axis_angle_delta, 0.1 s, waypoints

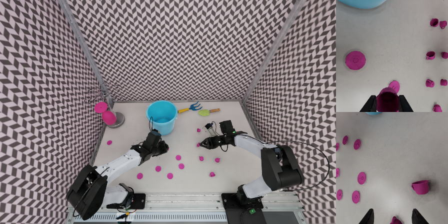R 297 -140 85, 18 70 -69, 51 -67 -55, 44. L 267 98 104, 45 -47 -75, 4 -83 55, 26. Camera -102 65 887, 64 2 -77, 0 -100 -2

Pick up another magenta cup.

right position: 0.7 -0.8 -0.9; rotation: -0.80 -0.56 0.24 15.1; gripper: 4.5
left position: -0.6 4.2 -1.8; rotation: 1.00 0.04 -0.06 15.5; gripper: 1.8
